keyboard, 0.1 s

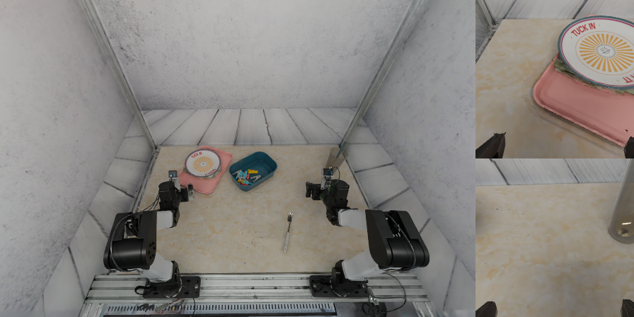R 369 777 535, 0 45 89, 100 1 -1, 94. L -280 781 529, -8 46 89, 100 3 8, 94. Camera 879, -1 74 67, 100 1 0

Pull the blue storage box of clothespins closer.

R> a2 r12 L> d1 r10 w1 x40
